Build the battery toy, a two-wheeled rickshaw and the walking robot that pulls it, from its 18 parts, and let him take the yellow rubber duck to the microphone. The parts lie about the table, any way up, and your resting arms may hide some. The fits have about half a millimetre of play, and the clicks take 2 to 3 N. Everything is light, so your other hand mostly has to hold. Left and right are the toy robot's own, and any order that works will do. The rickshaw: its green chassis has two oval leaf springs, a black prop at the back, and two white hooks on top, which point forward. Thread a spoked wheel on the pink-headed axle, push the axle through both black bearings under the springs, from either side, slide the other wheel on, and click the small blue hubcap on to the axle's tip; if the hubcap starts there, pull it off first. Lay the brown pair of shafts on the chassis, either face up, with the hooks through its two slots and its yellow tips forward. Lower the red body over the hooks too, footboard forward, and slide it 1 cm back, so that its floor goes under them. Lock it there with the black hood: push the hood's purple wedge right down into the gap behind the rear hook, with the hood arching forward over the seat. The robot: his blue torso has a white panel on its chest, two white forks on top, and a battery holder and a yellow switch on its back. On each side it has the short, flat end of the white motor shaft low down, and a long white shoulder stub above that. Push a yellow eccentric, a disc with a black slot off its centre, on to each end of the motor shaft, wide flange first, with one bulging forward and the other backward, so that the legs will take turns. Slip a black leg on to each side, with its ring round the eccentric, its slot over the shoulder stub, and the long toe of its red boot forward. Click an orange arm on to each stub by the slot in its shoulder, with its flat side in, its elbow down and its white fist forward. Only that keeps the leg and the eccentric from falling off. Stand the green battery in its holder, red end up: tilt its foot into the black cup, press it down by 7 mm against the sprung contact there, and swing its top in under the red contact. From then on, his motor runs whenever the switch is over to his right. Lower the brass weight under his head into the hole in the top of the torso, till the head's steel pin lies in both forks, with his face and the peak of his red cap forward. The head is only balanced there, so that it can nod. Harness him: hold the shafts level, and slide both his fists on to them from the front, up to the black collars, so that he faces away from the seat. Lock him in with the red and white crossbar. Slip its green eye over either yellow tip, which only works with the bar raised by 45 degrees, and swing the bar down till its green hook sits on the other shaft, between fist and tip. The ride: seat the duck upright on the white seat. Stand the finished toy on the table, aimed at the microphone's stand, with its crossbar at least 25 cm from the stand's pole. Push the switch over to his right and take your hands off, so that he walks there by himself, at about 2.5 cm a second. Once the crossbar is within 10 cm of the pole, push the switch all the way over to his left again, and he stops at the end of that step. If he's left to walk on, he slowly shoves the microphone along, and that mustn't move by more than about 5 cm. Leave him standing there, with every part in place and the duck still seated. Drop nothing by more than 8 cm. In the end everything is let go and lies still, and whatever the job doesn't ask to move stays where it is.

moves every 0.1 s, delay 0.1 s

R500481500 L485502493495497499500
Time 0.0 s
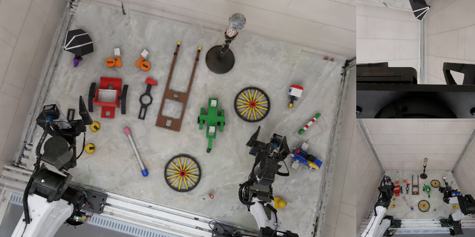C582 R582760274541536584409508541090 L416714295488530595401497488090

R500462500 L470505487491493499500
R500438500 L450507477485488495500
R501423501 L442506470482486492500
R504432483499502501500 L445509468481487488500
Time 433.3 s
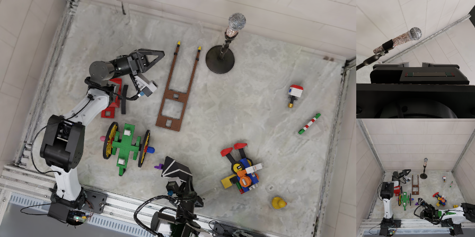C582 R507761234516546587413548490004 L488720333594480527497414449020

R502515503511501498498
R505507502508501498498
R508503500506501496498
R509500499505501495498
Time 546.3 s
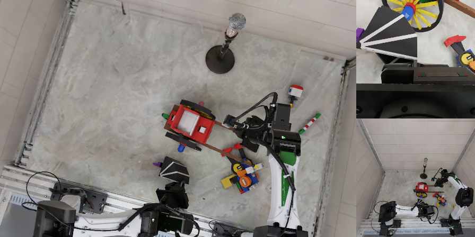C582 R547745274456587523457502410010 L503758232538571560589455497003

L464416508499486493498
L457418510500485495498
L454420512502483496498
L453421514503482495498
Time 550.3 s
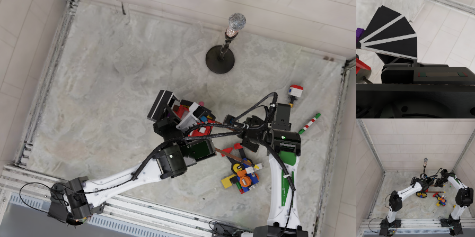C582 R547745274456587523457502410010 L490718291473542587457414528003

L501498501
L501498501
L500497501
L500497501
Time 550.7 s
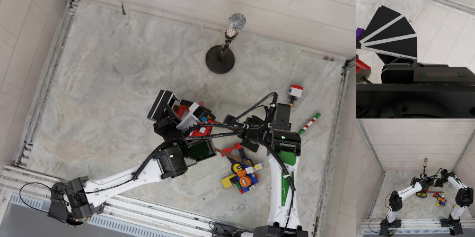C582 R547745274456587523457502410010 L490718291473541587457414527003

L500497501
L500497500
L500497501
L500497501
L500497501
L501500500
L502504499
L502504499
L503507498502499501498
L503508498
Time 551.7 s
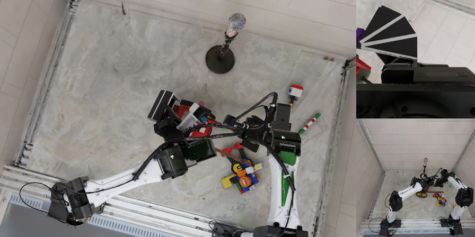C582 R547745274456587523457502410010 L490719291472541587456414526003

L503507499
L502507498
L501507498
L501507498
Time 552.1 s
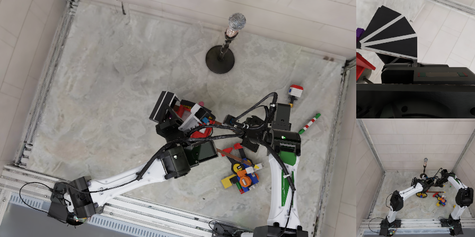C582 R547745274456587523457502410010 L491721291472540587456414526003

L501505499
L501503500
hold
hold
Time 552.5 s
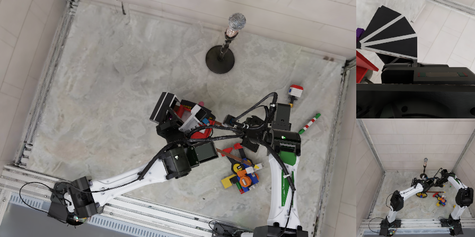C582 R547745274456587523457502410010 L491722290472540587457414526003

L500501500501499501498
hold
hold
hold
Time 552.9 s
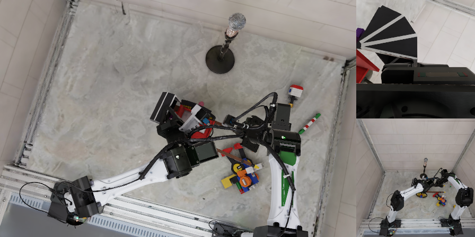C582 R547745274456587523457502410010 L491723290471540587456414525003

L499497499
L499497499
L500497499
L501497500
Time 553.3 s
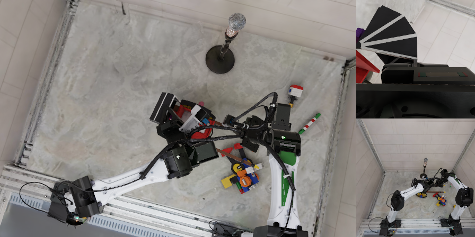C582 R547745274456587523457502410010 L491723290471539587457413525003

L501497500
L501497500
L500498500
L501498500
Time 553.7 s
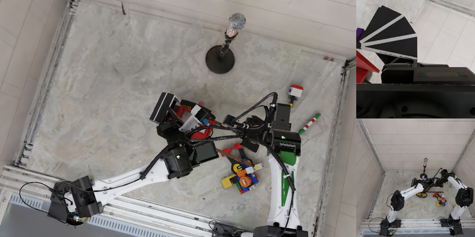C582 R547745274456587523457502410010 L491723290471539587457413525003

L501498500
L501498500
L501498500
L501498500
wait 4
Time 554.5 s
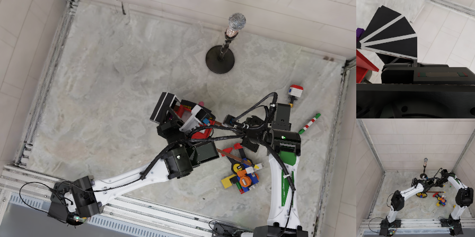C582 R547745274456587523457502410010 L491723290471539587457413525003

hold
L500502500
L500504500
L501507499
L501510499
L501510499
L501510500
L501508500
L500506500
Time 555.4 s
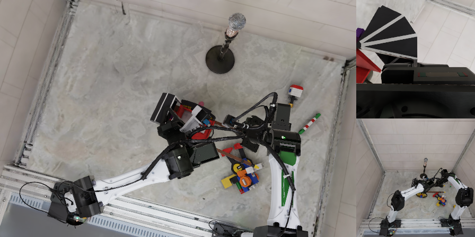C582 R547745274456587523457502410010 L492724290471539587457413525003

L500506500
L500505500
L500505500
L500505500
L500505500
L500506500
L500505500
L500504500
hold
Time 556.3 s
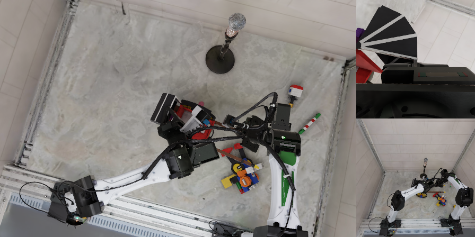C582 R547745274456587523457502410010 L492725290471539587457413525003

hold
L500502500
L500502500
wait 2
L500503500
L501504499
L502507499
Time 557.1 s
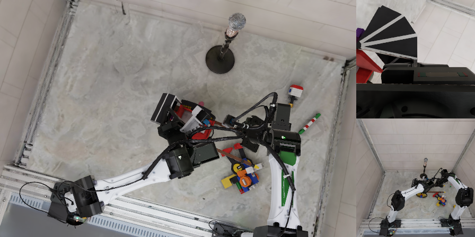C582 R547745274456587523457502410010 L492725290471539587457413525003

L503508499
L503511499
L503512499
L502509499
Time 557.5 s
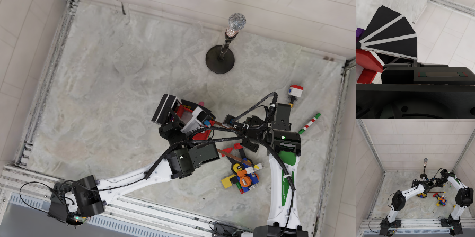C582 R547745274456587523457502410010 L492728289471539587457413525003

L502508499
L502507499
L502508499
L503509499
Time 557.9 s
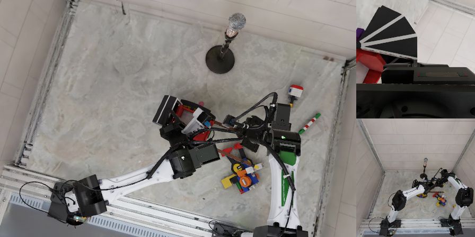C582 R547745274456587523457502410010 L493730289471539587457413525003

L503509499
L502507499
L501505499
L501505500
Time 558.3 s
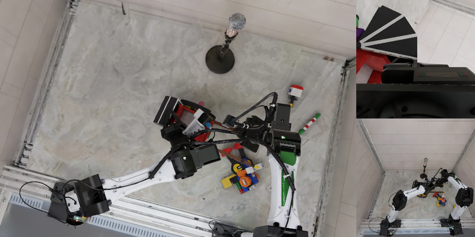C582 R547745274456587523457502410010 L494732289471538588458413524003

L501505500
L501505500
L501505500
L501505500
L501505500
L501505500
L501505500
L501504500
L501504500
L501504500
L501504500
L501504500
L501504500
L501504500
L501504500
L501502499499500500514
L501500499500500500507
L501499497500500500518
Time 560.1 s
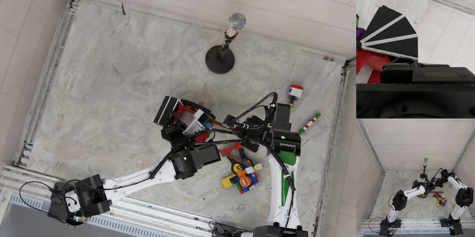C582 R547745274456587523457502410010 L494733289470537588458412523009

L500494495499500500510
L502491487499501501508
L504484480
L499477470495501496500
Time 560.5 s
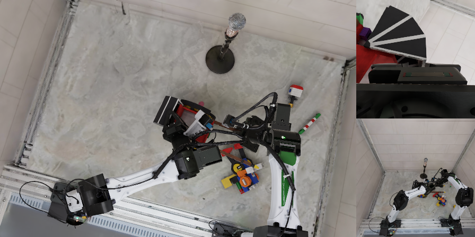C582 R547745274456587523457502410010 L495734287470538588456413523023

L493471465490500491500
L480466467482498483500
L471460469477498475500
R498500492500507500491 L465453470474497469500
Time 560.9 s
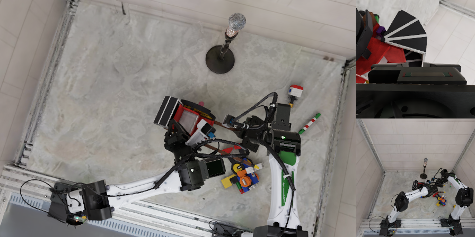C582 R547745274456587523457502410010 L496731279475549583448420531023

R496501483500514500491 L464451470473498466500
R494500476500520500491 L465459472472498467500
R494498473499522498492 L467468472471499470500
R493498476499523498492 L470472470470501470500
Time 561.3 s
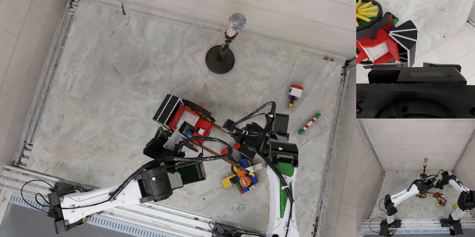C582 R546746269457586529446502416010 L488716271495573568423454544023

R491498478499524499492 L471472468470502469500
R489498479499525499492 L470486467471503467500
R488499479499525499492 L472499466473503466500
R486499479499525499492 L481523469479506470500
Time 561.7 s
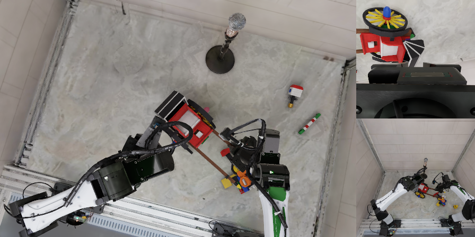C582 R542746261466586537429502430010 L478712265517588544413493548023

R486500480499526500492 L495533476486507472500
R486500482499526500492 L506534483493508476500
R485500483499527500492 L511526491498508478500
R485500484499527500492 L514510497502507480500
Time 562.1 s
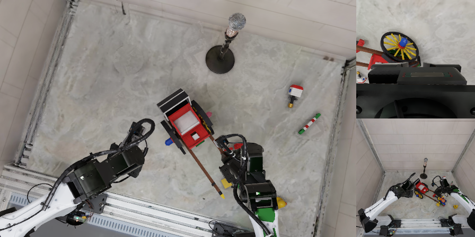C582 R536745254475587543415502447010 L469730257533591526413518547023

R484501484500528500492 L512500500504506482500
R484501486500528500492 L511488501506506486500
R484501487500528501492 L508483502506505489500
R492501493500522500492 L506481502506505492500
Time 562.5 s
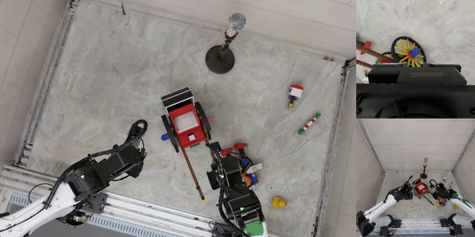C582 R528745249485587547406502467010 L471736256542588523416528547023

R500501496500515500492 L503482501506504493500
R505501499500510500492 L501484501505504494500
R506501500501506499491 L500484500505504495500
R505501500501505499491 L500485500505504495500
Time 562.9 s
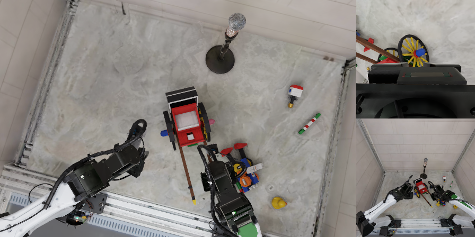C582 R526745248489587548403500478010 L472735256544586524417529548023

R505501500501505498492 L499485500505504496500
R506501500501504498492 L499485500505504496500
R506501500501504498492 L499485500505504496500
R506501500501504498492 L499485500505504496500
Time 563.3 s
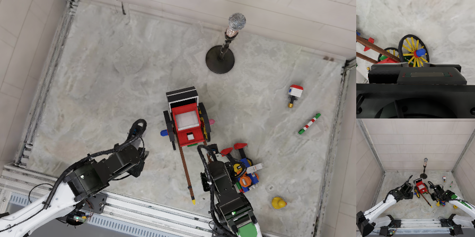C582 R525745247489587548402500478010 L472735257545586524417530548023

R506501500501504498492 L499485500505504496500
R506501500501504498492 L499487500505504496500
R506501500501504498492 L500491500503503497500
R506501500501504498492 L501496500
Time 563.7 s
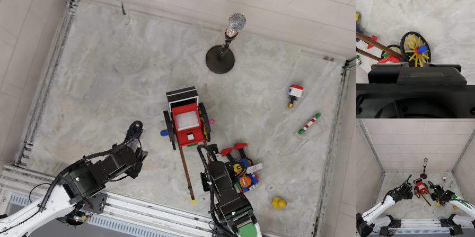C582 R525745247489587548402500478010 L472732256548584526419530551023

R506501500501504498492
R506501501501503498492
R506501501500503498492
R506501502500503498492
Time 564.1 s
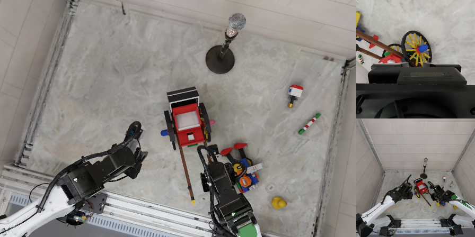C582 R525745247490587548402500479010 L472732256549583526420531552023

R505501501500502498491
R505501501
R504501501
R504501501
R504501501
R505501501500502498492
R505501501500502498492
R504501501
R504501501
R504501501
R499501508500505498492
R494500516500508498492
R494500528500508498491
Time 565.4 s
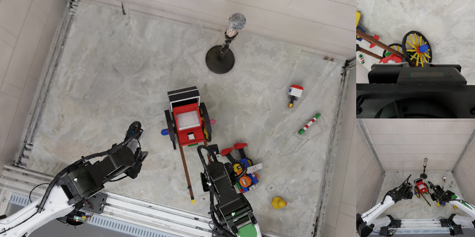C582 R525745248491587548402500481010 L472732256549583526420531552023

R496500536500506498492
R497500540500504499492
R499500541
R499499541
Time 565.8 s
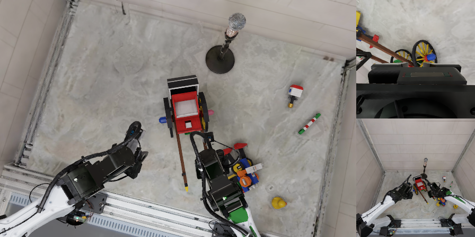C582 R522745258494587549401501486010 L472732256549583526420531552023

R500500541
R500500541
R500500542
R501500542500499499492
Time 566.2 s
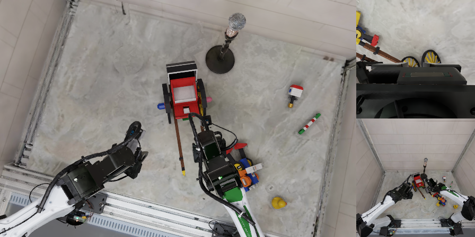C582 R520745271494587549401500487010 L472732256549583526420531552023

R502500542500498499492
R511500535500491498492
R518500528501485498492
R525500521501480498492
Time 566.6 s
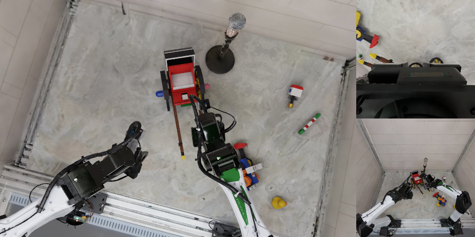C582 R520745282492587549401500484010 L472732256549583526420531552023

R526500520501477497492
R525500523501476497492
R524500525502475496492
R524500525502475497492
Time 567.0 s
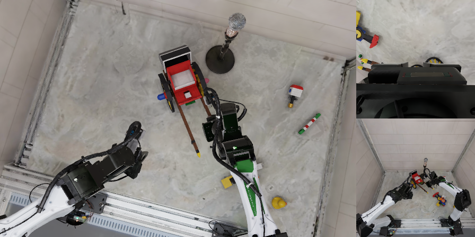C582 R527745287481587545407498464010 L472732256549583526420531552023

R522501523502476497492
R517501518502481497492
R514500517503484497492
R512500515502486497492
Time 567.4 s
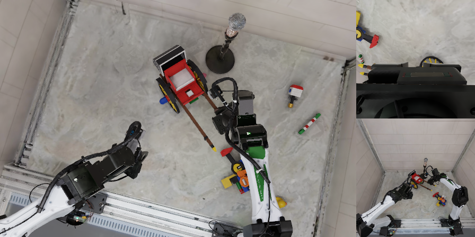C582 R532745292473587541416499446010 L472732256549583526420531552023

R512500516502487498492
R511501515502488498491
R509501513502491499491
R509501512502491499491
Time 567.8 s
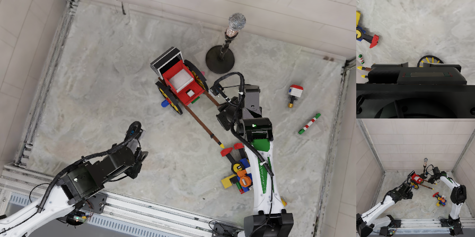C582 R534745295469587538422500437010 L472732256549583526420531552023

R509501513502492499491
R510501514502491499491
R508501513502493500491
R507501510502495500491
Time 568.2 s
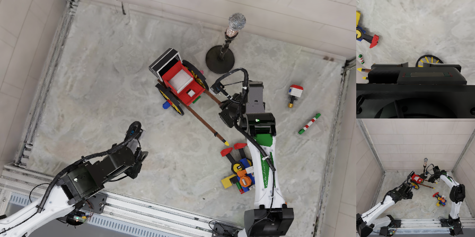C582 R536745297467587536427501432010 L472732256549583526420531552023

R506501508502497500491
R505501508
R504501508
R504501508
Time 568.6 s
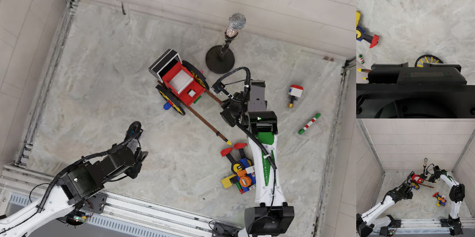C582 R536745297466587535429501430010 L472732256549583526420531552023

R504501508
R504501508
R504501508
R504501507
R503501506
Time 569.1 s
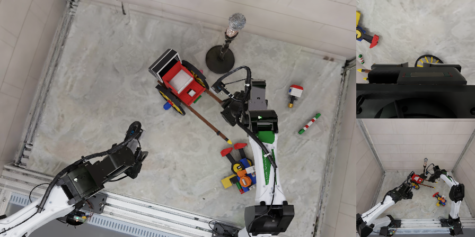C582 R537745298465587535430501429010 L472732256549583526420531552023

R503500504
R503500503
R503500503
R503500503
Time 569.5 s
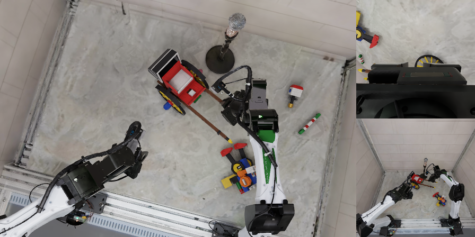C582 R537746298465587535430500428010 L472732256549583526420531552023

R503500503
R503500503
R502500503
R502500503
R502500503
R502499503
R502499503
R501499503
R501499503
R501499503
R501499503
R499497502499500498491
R497495502496500497491
R498496501497500497491
R497497498498500497492
R497498494
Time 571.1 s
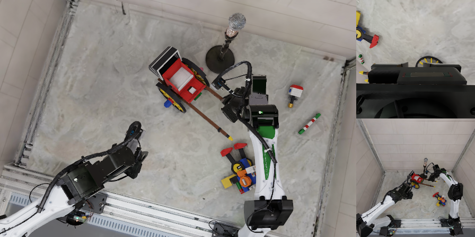C582 R537745300466588534430500428010 L472732256549583526420531552023

R497498494
R497498494
R497498494
R497498494
R497498494
R498499494
R499499494
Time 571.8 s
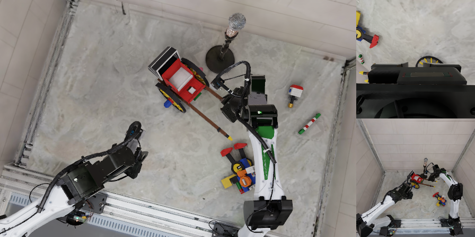C582 R537745300467588534430501428010 L472732256549583526420531552023

R500499494
R500499494
R500499494
R500499494
R500499494
R500499494
R500499494
R500500495
R500500495
R500500496
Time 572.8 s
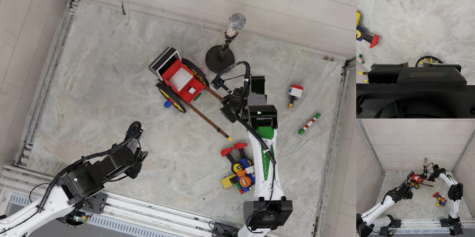C582 R537744300468588534430502429010 L472732256549583526420531552023

R500500496
R499500496
R499500497
R499500497
R499500497
R500500499499500500514
R500500500500500500506
R501497500501500500520
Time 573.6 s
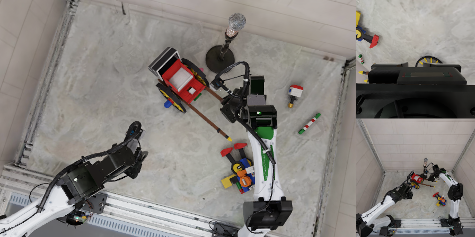C582 R537745299470590533429502430015 L472732256549583526420531552023

R497492502503498503512
R498483499503497504508
R500474496503497504500
R502467495504496504500
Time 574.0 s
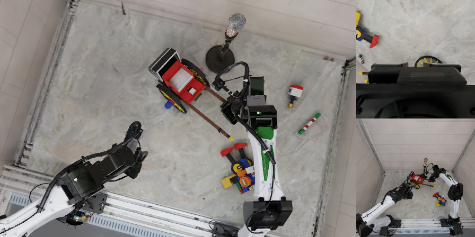C582 R539746298473591530427502431030 L472732256549583526420531552023

R502462496506496505500
R499468498506495505500
R495475499506495505500
R492481502506494505500
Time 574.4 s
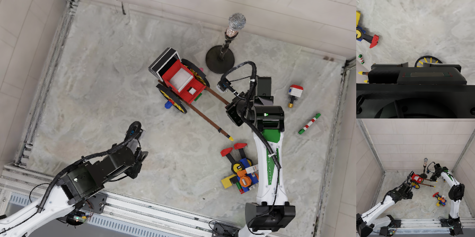C582 R542740296474592530426501433030 L472732256549583526420531552023

R490484503506494505500
R490484504506494505500
R490484505507494505500
R490483505507494505500
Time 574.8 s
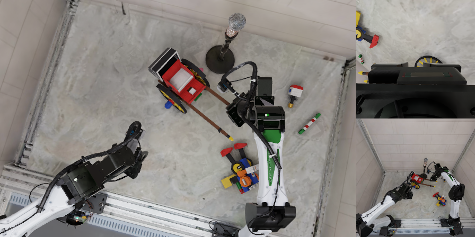C582 R542740295474592529426500433030 L472732256549583526420531552023

R490483506507494505500
R491483506507494505500
R490483506507494505500
R490484506507494505500
R490484506507494505500
